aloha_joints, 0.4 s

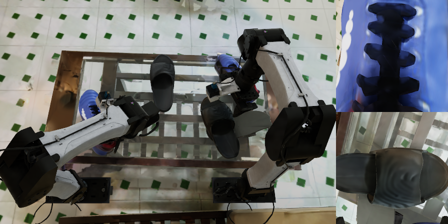R joints 4 104 89 -91 -13 -104, 268 -220 140, -29 21 -94, 93 30 -22, 94. L joints -50 93 60 -82 -30 -74, 181 195 103, 15 60 -79, 34 -78 -52, 81. Camera -7 -10 850, 32 -1 -95, 0 -100 1
[-0.875, 1.622, 1.055, -1.433, -0.519, -1.296, 0.86, 0.071, 1.822, 1.554, -1.585, -0.229, -1.817, 0.99]

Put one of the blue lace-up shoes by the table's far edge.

[-0.595, 1.403, 1.128, -1.296, -0.438, -0.891, 0.44, 0.071, 1.822, 1.554, -1.585, -0.229, -1.817, 1.00]
